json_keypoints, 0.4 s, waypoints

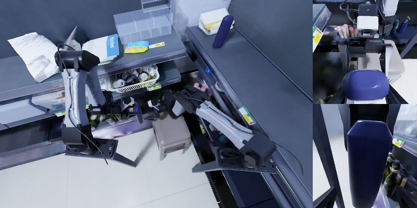R 268 141 337, -32 95 -5, 95 32 3, 92. L 255 186 395, 28 -84 -47, -95 -32 2, 55. Camera -84 -1 1078, 49 8 -87, 8 -100 -5
{"right": {"points": [306.5, 27.0, 343.5, 215.5, 122.7, 335.0, 321.1, 158.4, 338.9]}, "left": {"points": [221.5, 286.4, 451.5, 219.2, 173.7, 395.9, 290.0, 197.8, 394.5]}}

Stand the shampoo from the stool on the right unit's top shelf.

{"right": {"points": [299.1, 45.3, 334.5, 208.4, 141.5, 326.6, 314.9, 176.4, 325.1]}, "left": {"points": [220.5, 285.9, 461.9, 236.8, 177.7, 409.8, 269.0, 188.1, 409.4]}}
